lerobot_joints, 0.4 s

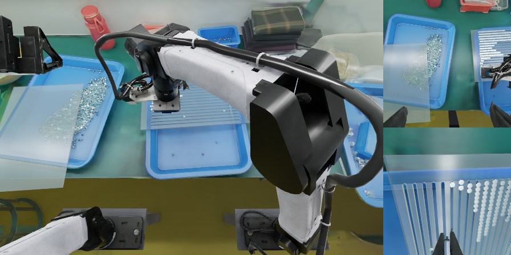R joints 42 122 102 -60 1 -51, 332 74 72, 13 11 -99, 99 6 13, 5. L joints 14 77 100 -84 7 11, 276 275 311, 49 0 -87, 1 -100 1, 92. Camera 50 1 552, 40 0 -91, 0 -100 0
{"right_j1.pos": 42.5, "right_j2.pos": 122.1, "right_j3.pos": 101.5, "right_j4.pos": -60.2, "right_j5.pos": 1.0, "right_j6.pos": -50.8, "right_grip.pos": 5, "left_j1.pos": 13.5, "left_j2.pos": 77.3, "left_j3.pos": 99.5, "left_j4.pos": -84.2, "left_j5.pos": 7.3, "left_j6.pos": 11.3, "left_grip.pos": 100}

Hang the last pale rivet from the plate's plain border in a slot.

{"right_j1.pos": 41.6, "right_j2.pos": 121.5, "right_j3.pos": 98.3, "right_j4.pos": -58.0, "right_j5.pos": 0.4, "right_j6.pos": -52.6, "right_grip.pos": 1, "left_j1.pos": 13.5, "left_j2.pos": 77.3, "left_j3.pos": 99.5, "left_j4.pos": -84.2, "left_j5.pos": 7.3, "left_j6.pos": 11.3, "left_grip.pos": 100}
